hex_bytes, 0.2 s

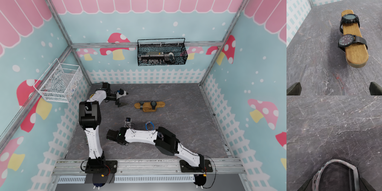R -110 859 340, 7 79 61, 99 0 -12, 64. L -134 767 572, 90 40 15, 7 21 -98, 92. Camera 888, 0 78 62, 100 0 0

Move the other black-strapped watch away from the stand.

7FE801809800800800138800800800800800800000
